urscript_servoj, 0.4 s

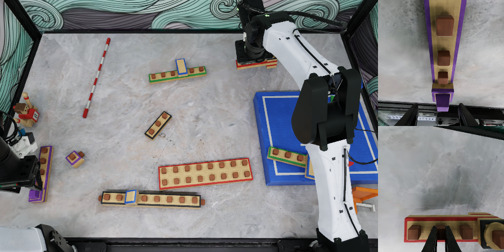R joints 16 146 132 -54 14 7, 573 -190 67, 43 -14 -89, 5 -98 17, 13. L joints 30 89 52 -67 -6 22, 159 412 60, -26 -3 -97, 11 -99 0, 51. Camera -3 7 717, 45 0 -89, 0 -100 0
servoj([0.2803, 2.5532, 2.3059, -0.9387, 0.2443, 0.1271]) # right
rq_move(221) # right
servoj([0.5201, 1.5583, 0.9063, -1.1707, -0.1133, 0.3783]) # left
rq_move(116) # left

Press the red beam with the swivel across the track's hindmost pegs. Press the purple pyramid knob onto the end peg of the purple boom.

servoj([0.3610, 2.3535, 2.1912, -0.9537, 0.1778, 0.0312]) # right
rq_move(255) # right
servoj([0.5079, 1.5459, 0.9582, -1.2507, -0.1089, 0.3651]) # left
rq_move(114) # left
